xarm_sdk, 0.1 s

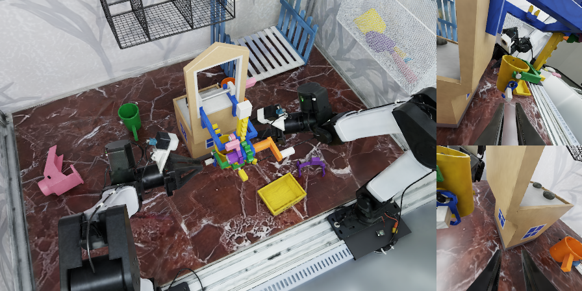R 317 -107 111, 44 83 -34, 89 -36 27, 32. L 253 85 149, -7 -99 -12, -94 2 35, 19. Camera -105 181 857, 47 -21 -86, -40 -92 0
right.set_servo_cartesian([316.8, -107.5, 110.5, 141.9, -64.5, 103.4])
right.set_gripper_position(296)
left.set_servo_cartesian([252.9, 84.6, 148.7, 108.3, -68.4, -21.1])
left.set_gripper_position(173)

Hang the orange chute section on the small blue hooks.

right.set_servo_cartesian([357.3, -130.0, 103.5, 150.2, -67.1, 77.8])
right.set_gripper_position(303)
left.set_servo_cartesian([253.0, 84.6, 148.7, 108.4, -68.4, -21.1])
left.set_gripper_position(174)
